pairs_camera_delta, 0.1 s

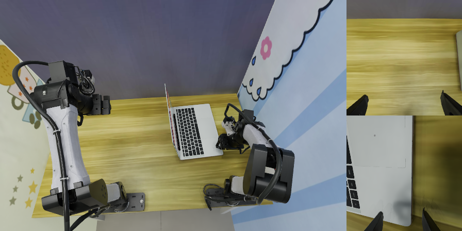R 231 143 891, -28 37 88, 96 6 28, 46. L -279 -26 682, 1 7 100, 100 -7 0, 92. Camera 867, -2 -54 -84

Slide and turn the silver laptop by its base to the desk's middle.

R: position x=-3 y=+6 z=+10 rotation rx=+0.3 ry=-1.6 rz=+0.4 grip=-1
